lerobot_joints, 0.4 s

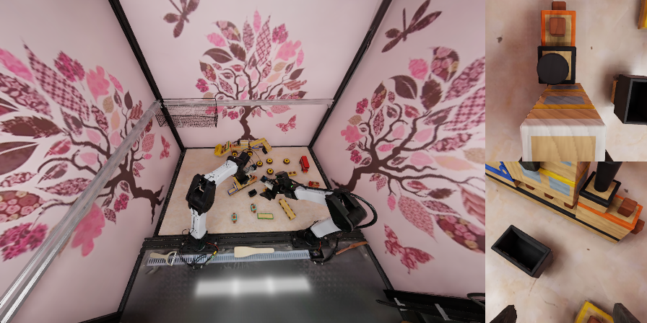R joints 28 87 38 -1 -22 -24, 288 -81 59, 36 61 -71, 87 -50 0, 74. L joints -33 111 91 -55 7 25, 341 51 93, 13 -22 -97, -86 -50 0, 31. Camera -140 80 871, 64 -3 -77, -4 -100 0
{"right_j1.pos": 28.1, "right_j2.pos": 86.8, "right_j3.pos": 37.8, "right_j4.pos": -0.8, "right_j5.pos": -21.6, "right_j6.pos": -23.9, "right_grip.pos": 80, "left_j1.pos": -33.3, "left_j2.pos": 111.3, "left_j3.pos": 90.6, "left_j4.pos": -55.1, "left_j5.pos": 6.7, "left_j6.pos": 24.8, "left_grip.pos": 34}

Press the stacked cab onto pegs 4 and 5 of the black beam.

{"right_j1.pos": 28.2, "right_j2.pos": 87.0, "right_j3.pos": 37.8, "right_j4.pos": -0.6, "right_j5.pos": -21.5, "right_j6.pos": -23.8, "right_grip.pos": 80, "left_j1.pos": -33.2, "left_j2.pos": 111.3, "left_j3.pos": 90.9, "left_j4.pos": -54.1, "left_j5.pos": 7.4, "left_j6.pos": 25.5, "left_grip.pos": 0}
